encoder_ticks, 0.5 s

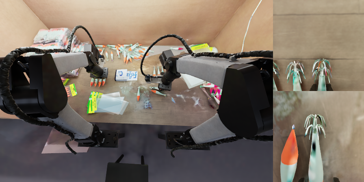R joints 17 101 60 -46 -6 -62, 292 -120 24, 3 11 -99, 98 -18 1, 32. L joints 4 107 65 -35 1 6, 373 252 20, 23 -1 -97, -3 -100 0, 12. Camera 29 6 568, 40 4 -91, 2 -100 -4
2245,3198,2736,1528,1982,1341,32,2097,3260,2786,1649,2064,2112,12

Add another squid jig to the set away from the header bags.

2250,3219,2739,1537,1976,1346,30,2097,3260,2786,1650,2064,2112,0
